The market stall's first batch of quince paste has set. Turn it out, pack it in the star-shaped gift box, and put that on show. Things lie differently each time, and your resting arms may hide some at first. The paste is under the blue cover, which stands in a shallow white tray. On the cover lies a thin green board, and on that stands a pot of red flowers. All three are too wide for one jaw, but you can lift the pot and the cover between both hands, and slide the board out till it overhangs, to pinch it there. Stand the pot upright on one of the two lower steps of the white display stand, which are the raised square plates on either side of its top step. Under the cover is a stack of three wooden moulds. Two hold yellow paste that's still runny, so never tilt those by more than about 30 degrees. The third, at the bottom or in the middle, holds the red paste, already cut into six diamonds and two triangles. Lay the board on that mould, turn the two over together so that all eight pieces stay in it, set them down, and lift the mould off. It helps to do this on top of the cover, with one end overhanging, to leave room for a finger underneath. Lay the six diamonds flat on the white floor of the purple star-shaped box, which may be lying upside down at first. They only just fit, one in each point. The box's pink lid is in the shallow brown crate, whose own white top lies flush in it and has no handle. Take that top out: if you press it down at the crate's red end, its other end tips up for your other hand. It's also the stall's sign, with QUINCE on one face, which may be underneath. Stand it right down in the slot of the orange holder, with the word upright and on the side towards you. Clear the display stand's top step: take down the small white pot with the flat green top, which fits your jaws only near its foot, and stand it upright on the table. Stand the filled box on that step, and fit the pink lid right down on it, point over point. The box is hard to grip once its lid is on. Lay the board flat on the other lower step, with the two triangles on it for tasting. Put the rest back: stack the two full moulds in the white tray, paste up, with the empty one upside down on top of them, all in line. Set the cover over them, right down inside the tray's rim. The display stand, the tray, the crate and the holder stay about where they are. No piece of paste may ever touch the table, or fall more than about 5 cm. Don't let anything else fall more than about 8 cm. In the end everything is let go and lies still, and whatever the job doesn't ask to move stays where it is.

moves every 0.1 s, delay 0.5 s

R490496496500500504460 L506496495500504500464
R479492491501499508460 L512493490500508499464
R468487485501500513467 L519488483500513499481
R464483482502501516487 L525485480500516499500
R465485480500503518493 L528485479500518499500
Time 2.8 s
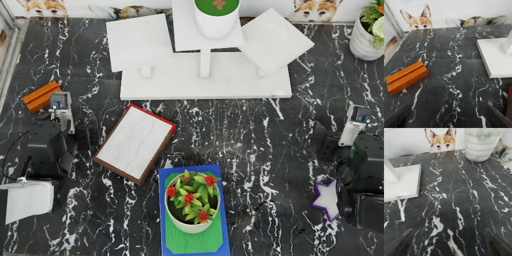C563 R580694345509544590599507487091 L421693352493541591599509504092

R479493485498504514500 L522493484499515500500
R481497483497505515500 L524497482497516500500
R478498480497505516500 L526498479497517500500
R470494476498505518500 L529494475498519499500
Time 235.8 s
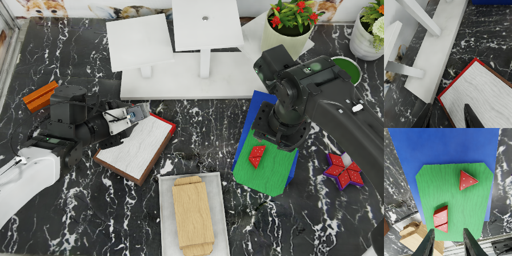C563 R535679326495600503591506458037 L460686348553559561534551421040

R496513500
R497513499
R498511499
R500509499
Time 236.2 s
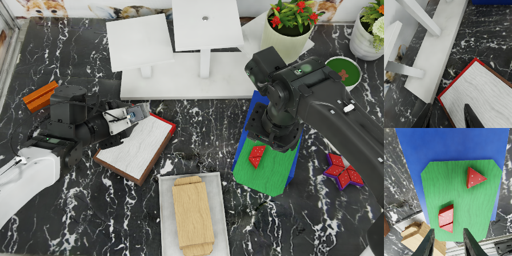C563 R533680326496600504591505458037 L460686348553559561534551421040

R501507499
R501507498
R501507498
R501507498
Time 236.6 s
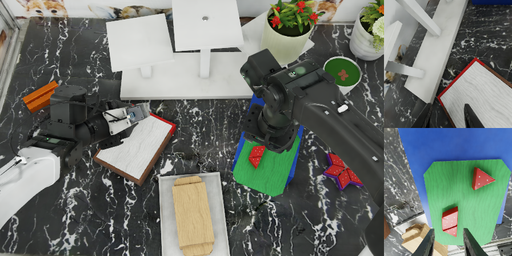C563 R531681326496600505591505458037 L460686348553559561534551421040

R501505498
R501503499
hold
hold
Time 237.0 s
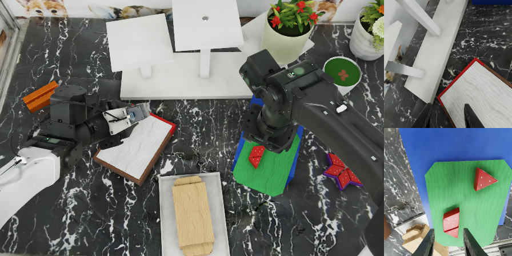C563 R531682326496600505591506458037 L460686348553559561534551421040

hold
hold
R500503499
R500506499499499499500
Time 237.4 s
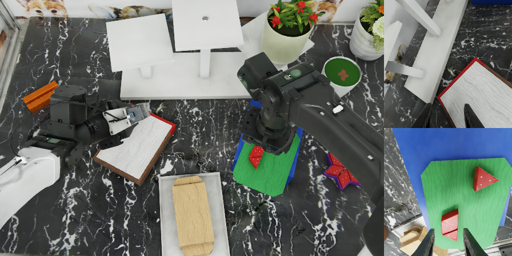C563 R531683326498600504590504457037 L460686348553559561534551421040

R500505500
R499506501498500499500
R500507501
R500505501
R500505501498500499500
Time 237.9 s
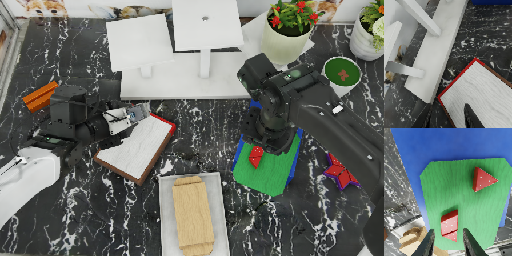C563 R532684326498600504590503457037 L460686348553559561534551421040

R500506501
R500506501
R500502501
hold
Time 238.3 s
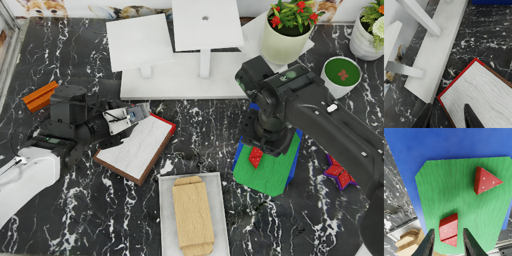C563 R532686326500600502590501457037 L460686348553559561534551421040

hold
hold
R500499500499500500480
R500500500499500500480
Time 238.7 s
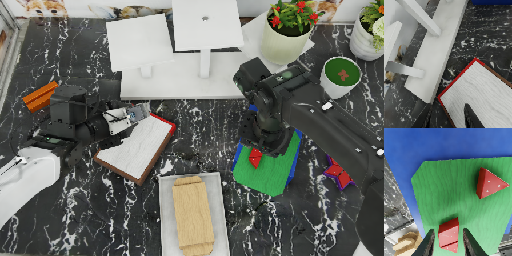C563 R532688326501600500590500457037 L460686348553559561534551421040

R500500500499500500489
R500499500499500500494
R500499500499500500494
R500499500500500500494
R500499500500500500504
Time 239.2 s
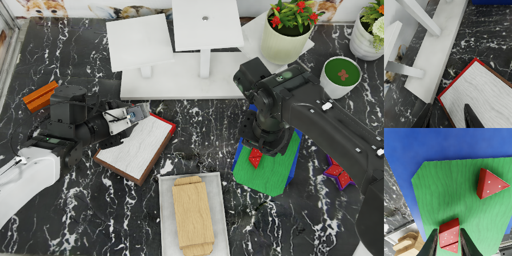C563 R531688326501600500590500457024 L460686348553559561534551421040

hold
hold
hold
R501497502501500501500
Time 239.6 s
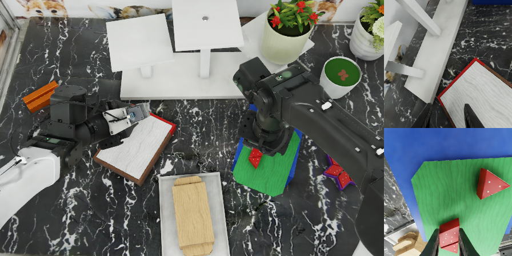C563 R531688326501600500590499457024 L460686348553559561534551421040

R503494504502500501500
R503486503505500503500
R502477502507500504500
R510471501508498504500
R518466499508496503500
R532471500506492501500
R541480501502488500500
R547488501500484498500
R534493498499485498500
R532496498500483500500
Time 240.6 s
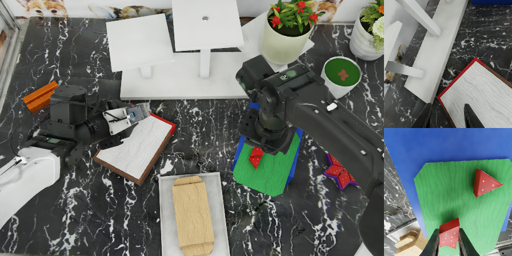C563 R533685326499600503590502457024 L460686348553559561534551421040

R534498499500481501500
R540499502500479502500
R531497502501484502500
R528501501502482503500
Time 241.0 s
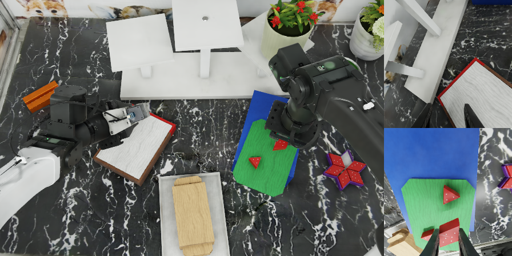C563 R547680328500600504593502464024 L460686348553559561534551421040

R529506500502481503500
R534509502503479503500
R527504505504484503500
R525507506505483501500
